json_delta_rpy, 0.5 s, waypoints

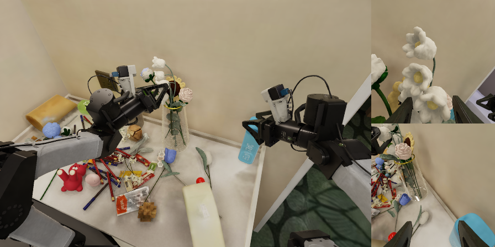R 303 -191 269, 72 59 -38, 61 -79 -7, 60. L 404 81 309, 68 -71 16, -67 -52 53, 54. Camera -119 1 704, 68 0 -73, 1 -100 0

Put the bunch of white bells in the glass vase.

{"right": {"position": {"x": -64.8, "y": 43.1, "z": -0.8}, "rotation": {"roll": -10.6, "pitch": 15.4, "yaw": -10.2}, "grip": 0.80}, "left": {"position": {"x": -9.2, "y": 9.0, "z": 3.1}, "rotation": {"roll": 1.2, "pitch": 0.9, "yaw": -0.1}, "grip": 0.59}}
